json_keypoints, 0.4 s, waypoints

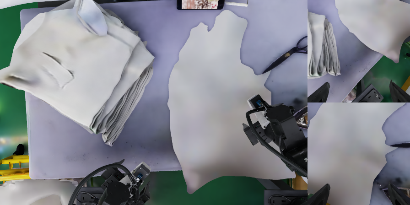R 327 -150 188, 32 23 -92, 59 -81 0, 91. L 169 221 277, 39 -35 -85, -67 -74 0, 91. Camera 399 126 1219, -3 4 -100, 0 -100 -4
{"right": {"points": [289.0, -178.2, 298.0, 294.2, -105.5, 187.7, 359.6, -195.4, 187.5]}, "left": {"points": [122.7, 262.9, 379.5, 132.0, 180.1, 276.9, 206.2, 262.3, 277.0]}}

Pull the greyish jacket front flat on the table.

{"done": true}
